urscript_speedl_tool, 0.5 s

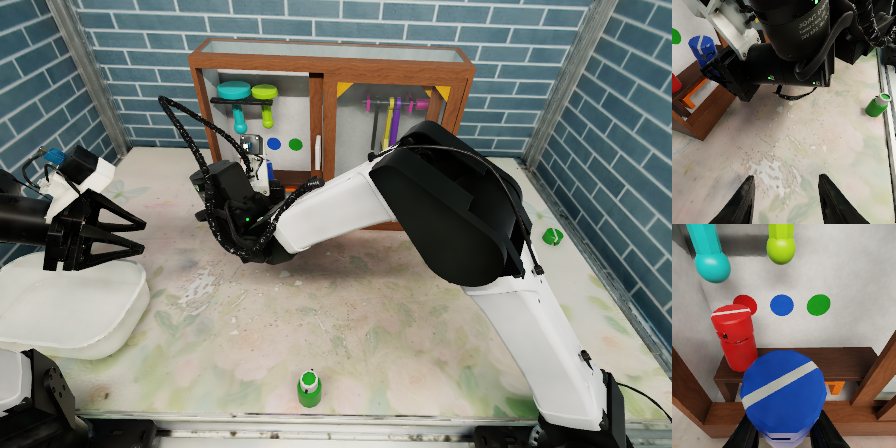R -122 387 526, 1 22 97, 100 0 -1, 34. L -271 347 342, 83 48 28, 32 -1 -95, 48. Camera 522, 2 68 74, 100 -3 0

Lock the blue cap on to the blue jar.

speedl(in_tool([0.009, 0.005, 0.078, 0.01, -0.02, 0.00]), a=5) # right
rq_move(255) # right
speedl(in_tool([0.000, 0.000, 0.000, 0.00, 0.00, 0.00]), a=5) # left
rq_move(124) # left
